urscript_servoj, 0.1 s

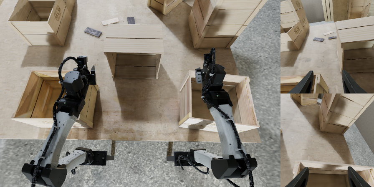R joints 3 79 78 -25 20 -15, 428 -343 335, 86 -29 -41, -13 -91 38, 66. L joints -10 73 70 -13 -11 5, 417 267 351, 96 2 -28, -2 -99 -14, 49. Camera 3 2 952, 41 0 -91, 1 -100 0
servoj([0.0585, 1.3810, 1.3689, -0.4365, 0.3487, -0.2689]) # right
rq_move(77) # right
servoj([-0.1812, 1.2691, 1.2164, -0.2350, -0.1981, 0.0866]) # left
rq_move(122) # left

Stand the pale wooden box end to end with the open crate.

servoj([-0.0416, 1.4091, 1.5228, -0.6871, 0.2605, -0.3297]) # right
rq_move(75) # right
servoj([-0.1567, 1.2399, 1.3528, -0.4850, -0.1827, 0.0845]) # left
rq_move(123) # left
